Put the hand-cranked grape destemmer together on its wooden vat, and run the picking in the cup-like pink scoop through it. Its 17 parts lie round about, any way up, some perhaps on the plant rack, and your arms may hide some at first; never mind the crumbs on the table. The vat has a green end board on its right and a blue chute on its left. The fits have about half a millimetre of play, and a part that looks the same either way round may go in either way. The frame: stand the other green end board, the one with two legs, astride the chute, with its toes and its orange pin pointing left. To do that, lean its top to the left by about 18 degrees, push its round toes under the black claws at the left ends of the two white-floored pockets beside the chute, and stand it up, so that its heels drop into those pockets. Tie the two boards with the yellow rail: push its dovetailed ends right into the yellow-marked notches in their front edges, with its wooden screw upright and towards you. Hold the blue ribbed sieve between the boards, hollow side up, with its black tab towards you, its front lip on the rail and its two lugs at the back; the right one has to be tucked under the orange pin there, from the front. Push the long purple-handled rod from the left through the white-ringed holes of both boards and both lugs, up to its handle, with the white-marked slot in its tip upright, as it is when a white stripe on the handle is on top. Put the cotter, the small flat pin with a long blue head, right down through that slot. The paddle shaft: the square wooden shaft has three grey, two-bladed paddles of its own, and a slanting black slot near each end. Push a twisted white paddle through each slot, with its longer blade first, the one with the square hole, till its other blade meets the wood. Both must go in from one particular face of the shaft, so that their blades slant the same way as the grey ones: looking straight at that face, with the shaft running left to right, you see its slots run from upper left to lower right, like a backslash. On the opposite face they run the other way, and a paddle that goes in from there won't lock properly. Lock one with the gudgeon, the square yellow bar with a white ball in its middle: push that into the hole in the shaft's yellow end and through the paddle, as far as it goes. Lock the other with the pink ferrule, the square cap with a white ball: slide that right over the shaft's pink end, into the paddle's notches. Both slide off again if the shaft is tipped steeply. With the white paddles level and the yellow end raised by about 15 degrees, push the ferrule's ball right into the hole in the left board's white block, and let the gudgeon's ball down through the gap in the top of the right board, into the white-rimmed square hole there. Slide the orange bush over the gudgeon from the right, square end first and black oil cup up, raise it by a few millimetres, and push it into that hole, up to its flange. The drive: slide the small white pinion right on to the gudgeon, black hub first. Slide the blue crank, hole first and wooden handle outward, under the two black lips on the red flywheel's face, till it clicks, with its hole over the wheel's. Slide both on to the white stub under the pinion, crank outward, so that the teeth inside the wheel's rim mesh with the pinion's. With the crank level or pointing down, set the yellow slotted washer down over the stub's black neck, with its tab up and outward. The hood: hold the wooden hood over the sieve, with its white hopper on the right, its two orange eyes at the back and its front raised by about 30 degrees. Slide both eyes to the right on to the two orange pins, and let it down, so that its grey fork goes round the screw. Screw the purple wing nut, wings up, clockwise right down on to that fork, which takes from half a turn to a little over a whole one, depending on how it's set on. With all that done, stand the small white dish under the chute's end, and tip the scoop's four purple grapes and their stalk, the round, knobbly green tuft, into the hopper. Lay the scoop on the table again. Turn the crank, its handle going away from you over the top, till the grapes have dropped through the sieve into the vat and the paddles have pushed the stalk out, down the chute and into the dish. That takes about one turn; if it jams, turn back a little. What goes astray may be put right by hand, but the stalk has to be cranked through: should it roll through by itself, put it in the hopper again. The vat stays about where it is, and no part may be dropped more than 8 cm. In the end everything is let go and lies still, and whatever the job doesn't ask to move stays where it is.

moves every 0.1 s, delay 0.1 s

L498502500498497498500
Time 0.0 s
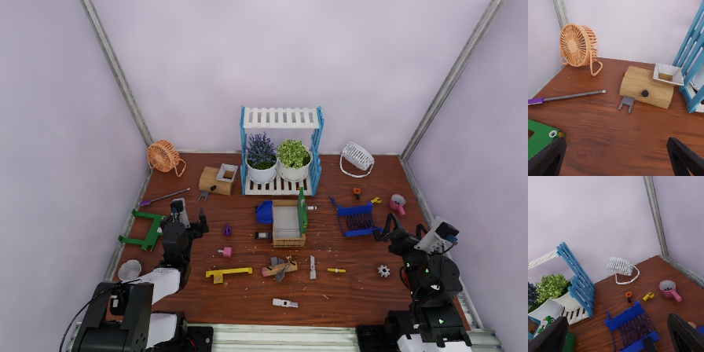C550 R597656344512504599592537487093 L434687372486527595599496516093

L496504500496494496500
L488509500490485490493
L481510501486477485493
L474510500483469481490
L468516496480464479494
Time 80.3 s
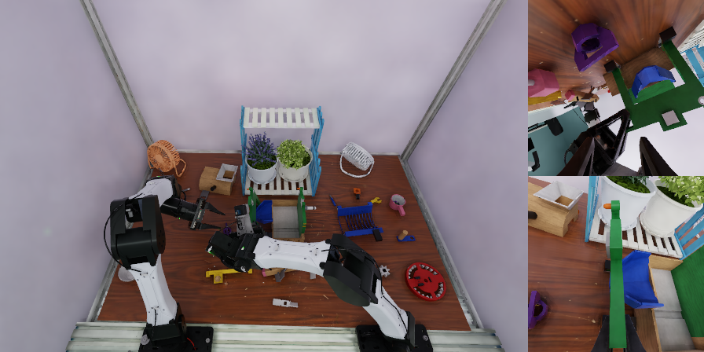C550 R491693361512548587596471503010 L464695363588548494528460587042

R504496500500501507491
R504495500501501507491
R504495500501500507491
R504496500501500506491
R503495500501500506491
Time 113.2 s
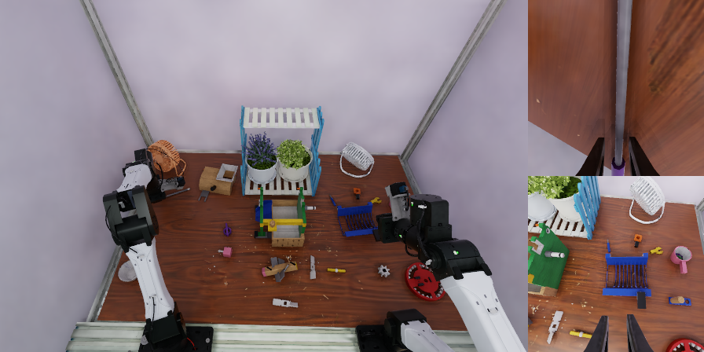C550 R583661349489567574599499515018 L395717404486596525541529413023

L501501499
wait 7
L500501499
L500501498
L501501498
L501500499
hold
hold
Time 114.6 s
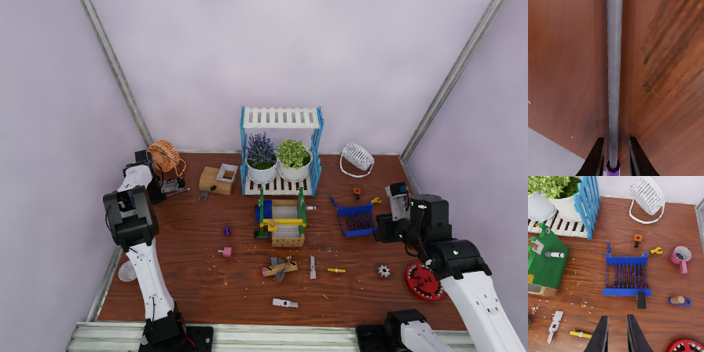C550 R583661349489567574599499515018 L395718403486596524541527413023

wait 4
L500499501501500501478
L500499501501500501478
L500497501501500501493
L499497501501500501495
L499497501501500501495
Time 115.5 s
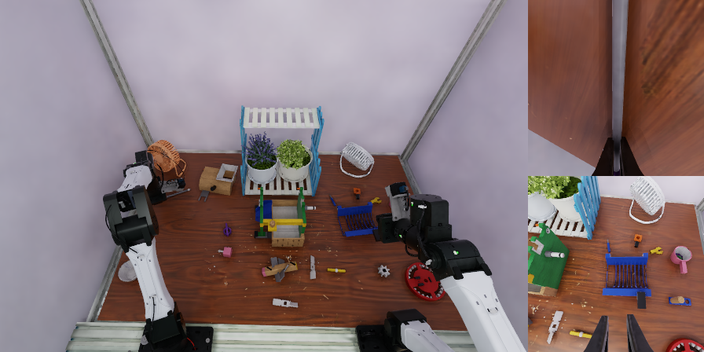C550 R583661349489567574599499515018 L395719403486596524541527413006

L499497501501500501495
L499497501
L499497501
L499497501
L499497501
L499497501
L499497501
L499497501
L499497501
L499497501
L499497501
L500497500
L500497500
L500497500
L500498500
L500498500
L500498500
L500498500
L500498500
L500498500
L500498500
L500498500
L500498500
L500498500
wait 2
L500491500
L500484500
L508477498500493499495
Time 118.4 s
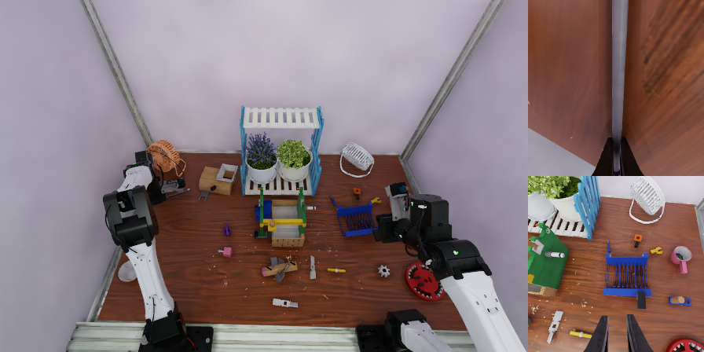C550 R583661349489567574599499515018 L395719403486596524541528413006

L516472497501487500495
L526477494503473500495
L536485490504462499495
L540498483503453498495
L538506480502448498495
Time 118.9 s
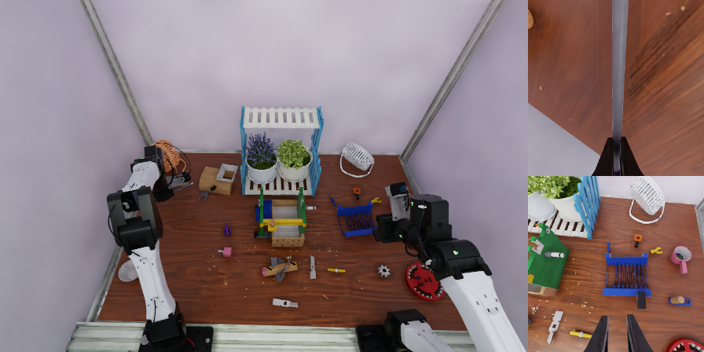C550 R583661349489567574599499515018 L404711400480596521559529425006

L533508479502446499495
L530505479502445499495
L522502483502454500495
L514501486502463500495
L505501491501476501495
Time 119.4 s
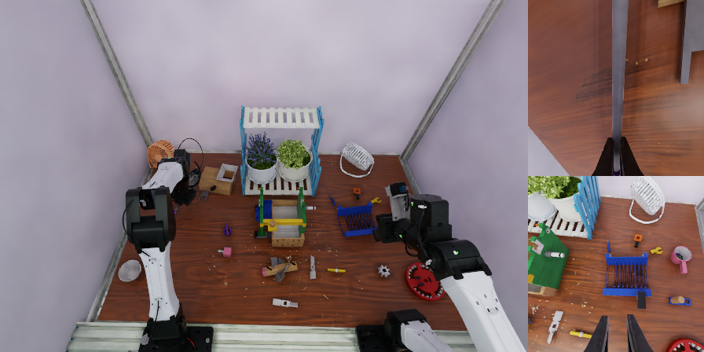C550 R583661349489567574599499515018 L418714394473596508590528467006

L499500496501485501495
L496500499500491502495
L496500500500495502495
L496500501500496502495
L497500502500497501495
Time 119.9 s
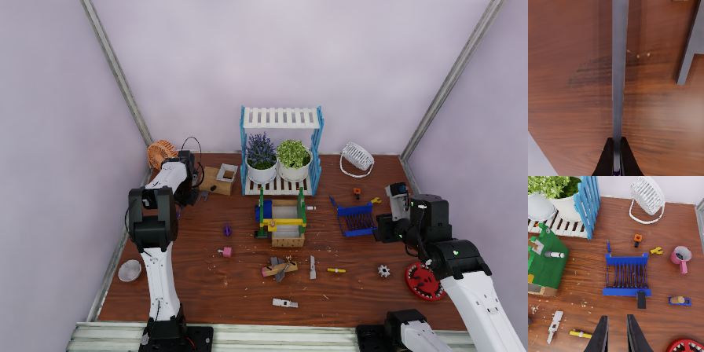C550 R583661349489567574599499515018 L419714392471596505594529481006

L498500503
L498502502
L498504500
L499507498
L499507498
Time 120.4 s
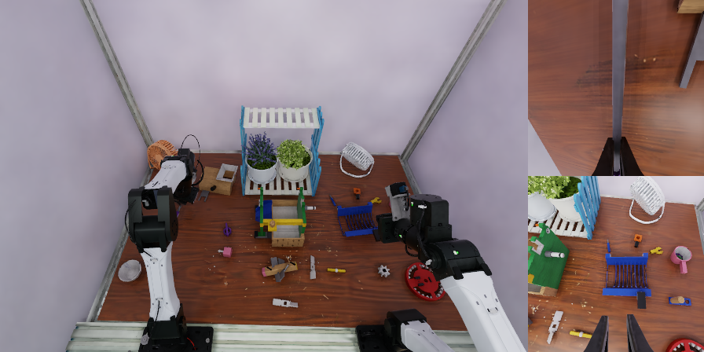C550 R583661349489567574599499515018 L419712393470595506594530484006

L499506499
L499504499
L499502500
hold
hold
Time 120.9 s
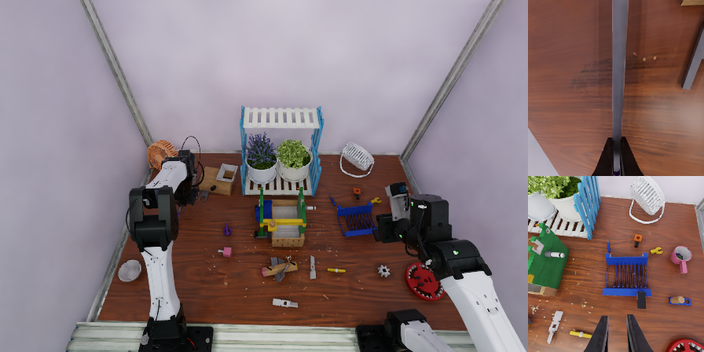C550 R583661349489567574599499515018 L419714393470595504594530483006

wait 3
L501503500
L501506500
L500509500
L499511499501500499495
L499510498
L499509497
L501505498
L502504499
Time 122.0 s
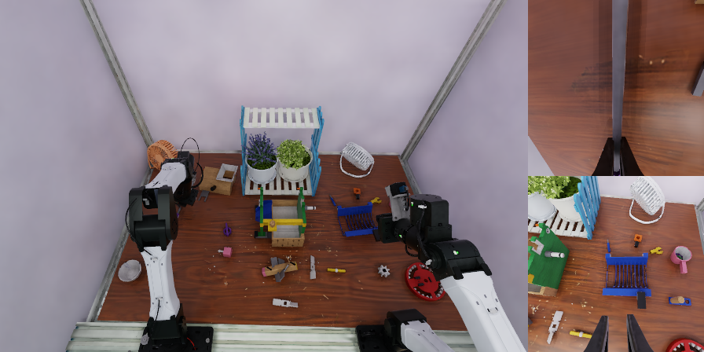C550 R583661349489567574599499515018 L418715393470595505594530484006

L502504498
L502504497
L502503497
L502502498
L502499500
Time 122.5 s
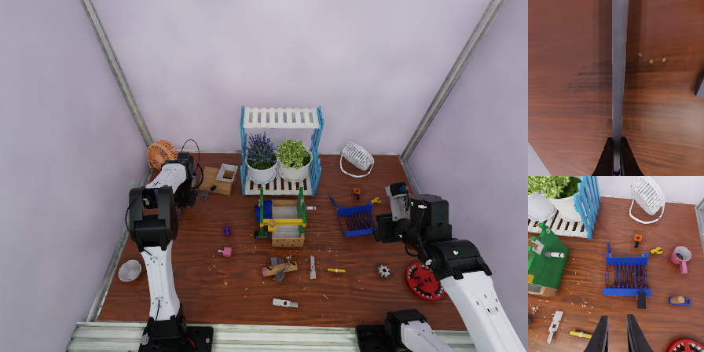C550 R583661349489567574599499515018 L418717392470595504594530484006

L502498501
L501498501
L501498501
L501498500
hold
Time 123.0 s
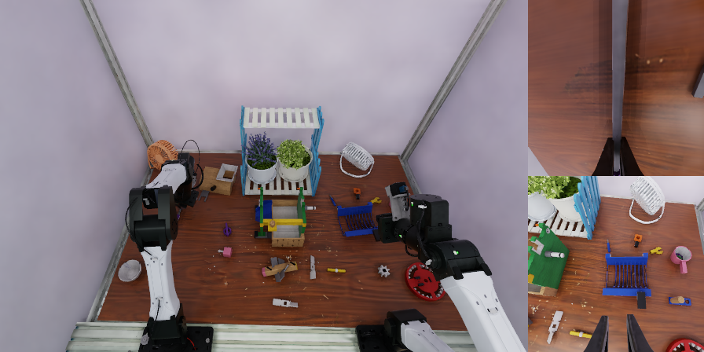C550 R583661349489567574599499515018 L418717392471596505594529484006

L500498500
L500498500
hold
hold
hold
L500498501
L500498501
L500498501
L500498501
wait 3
L500499501
hold
L500501501
L500502501
L500504501
L500506501
L500508500
L500509500
L500509499
L500508499
L500508498
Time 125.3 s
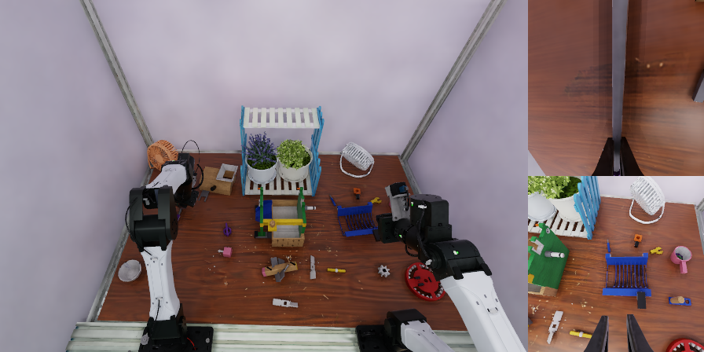C550 R583661349489567574599499515018 L418717393471596506594529484006

L500508498
L500508498
L500508498
L500507498
L500507498
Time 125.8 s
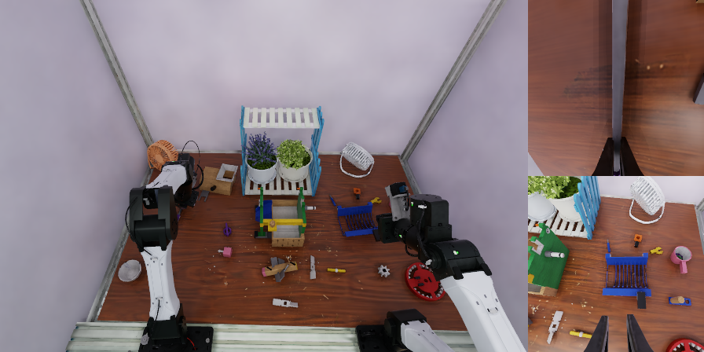C550 R583661349489567574599499515018 L418718393471596506594529484006

L500505499
L500505499
L500505498
L500505498
L500504498
L500504499
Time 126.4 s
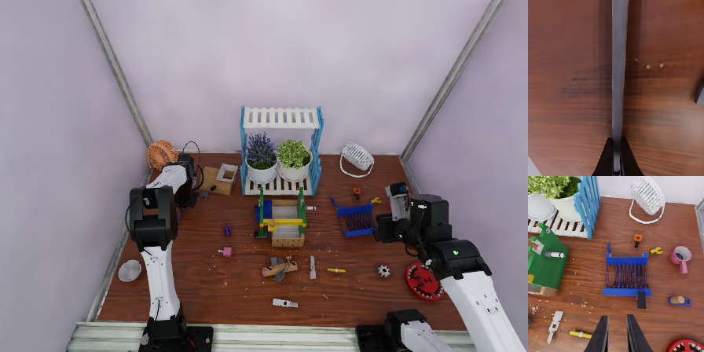C550 R583661349489567574599499515018 L418718393471596506594529484006

L500503499
L500504499
L500500500500500500495
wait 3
L500500500500500500514
L500500500500500500509
L500500500500500500506
hold
hold
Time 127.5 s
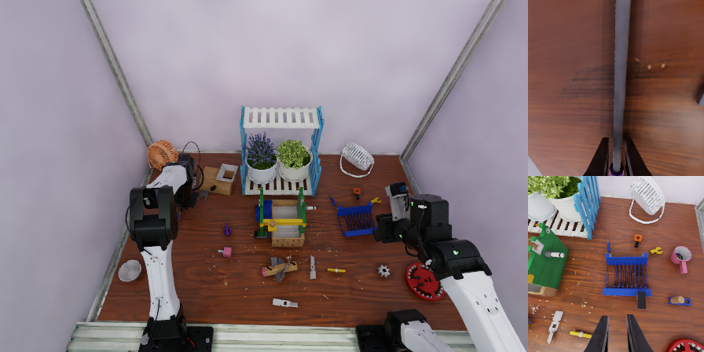C550 R583661349489567574599499515018 L418719393471595506594530484015

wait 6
L503494500
L506489500
L507476496503501498500
L505464493507500497500
L501460484520502492500
L496457479532504488500
L492460481542506484500
L487463497550506484500
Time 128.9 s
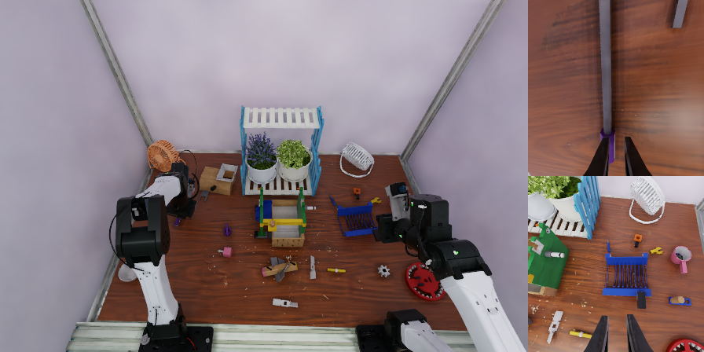C550 R583661349489567574599499515018 L420715379481597515597521486015

L489474507554508484508
L494482509555510484508
L495485510554511486512
L494482513555511488508
L495479515546510493507
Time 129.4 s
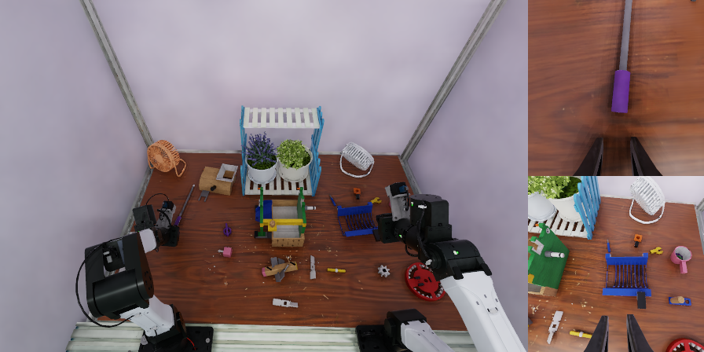C550 R583661349489567574599499515018 L415717367503579561600502493028

L497481512535509496500
L499482512522507499500
L500483510514505501500
L500484509510503502500
L499485508508502502500
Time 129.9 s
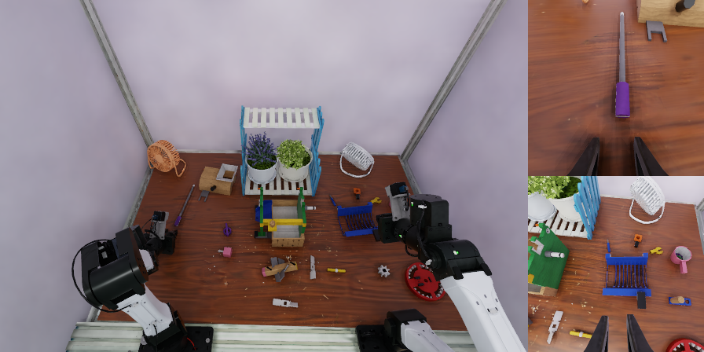C550 R583661349489567574599499515018 L414716368512557581599497487032

L498486508507502502500
L498486507506501502500
L498488506505501502500
L497490505504500502500
L498492504503500501500
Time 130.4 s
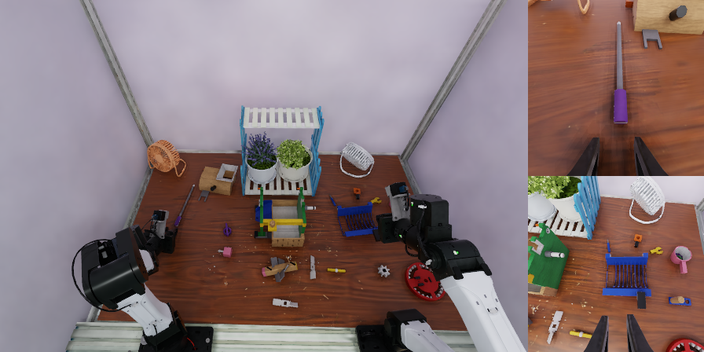C550 R583661349489567574599499515018 L415714369514554583599498485032

L498493503
L498495502
L498496502
L499497502
L499498502
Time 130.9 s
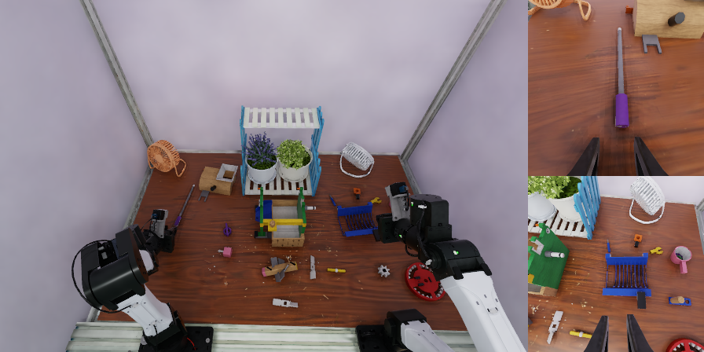C550 R583661349489567574599499515018 L414713370513552584599499485032

L499498501
hold
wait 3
L503501498
L505500497
L508499495498500500500
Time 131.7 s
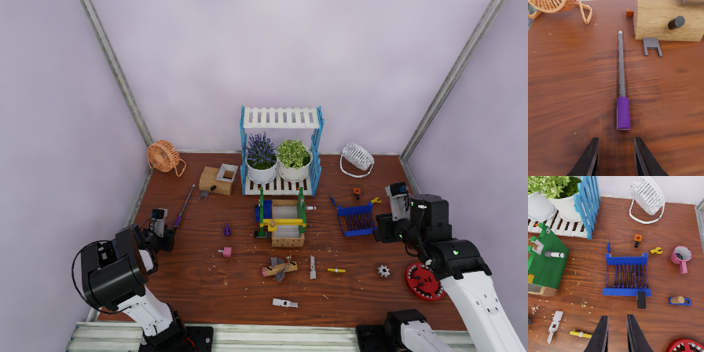C550 R583661349489567574599499515018 L414711370513551585599500485032

L510501493
L508505492496500499500
L507510492495499499500
L505513492495499498500
L504511493496499499500
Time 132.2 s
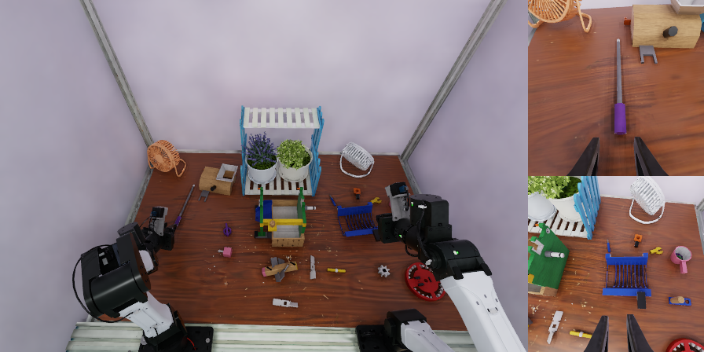C550 R583661349489567574599499515018 L415708371513550586599500484032

L504511493496499499500
L504511493496499499500
L503509494497499500500
L501506496
L500504498
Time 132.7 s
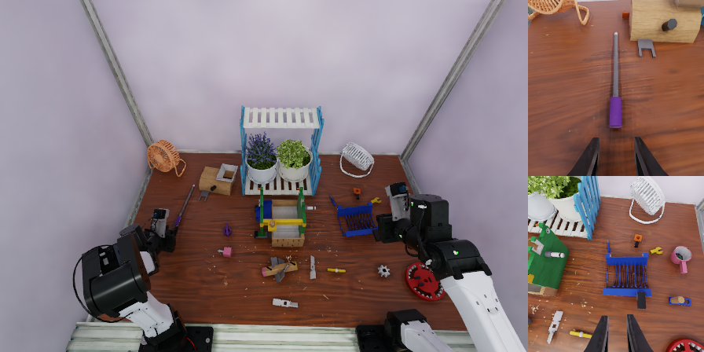C550 R583661349489567574599499515018 L416710369513552584599499485032

hold
hold
hold
L501502503
L501504506
L501506511
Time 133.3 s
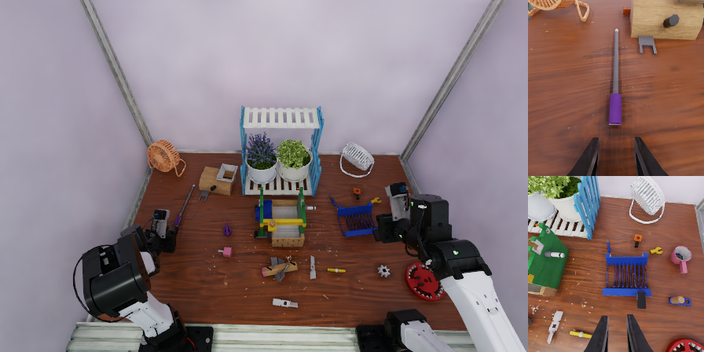C550 R583661349489567574599499515018 L416711369513553584599499485032

L500506514
L498501515
L496497517503499502500
L495495517504499502500
L495496515504499502500
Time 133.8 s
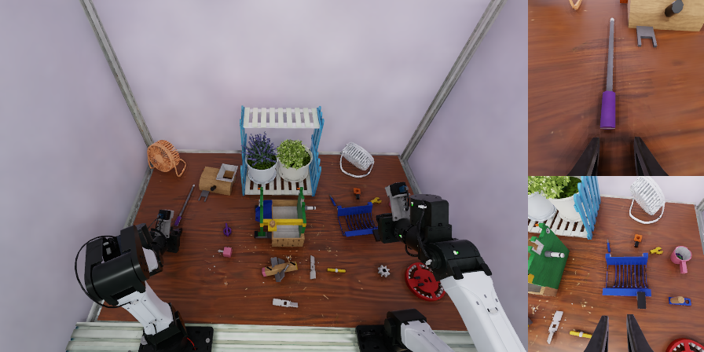C550 R583661349489567574599499515018 L418716370514556582599498485032

L496497514503499501500
L496498514
L497498512
L497499510
L497499508
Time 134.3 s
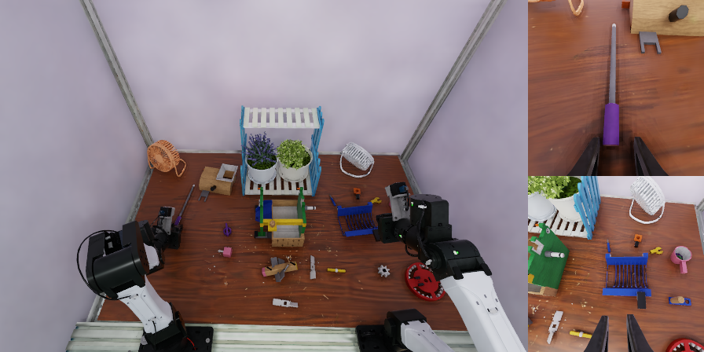C550 R583661349489567574599499515018 L418716374513554583599499485032

L497499507
L497499506
L497499505
L497499505
L498499504
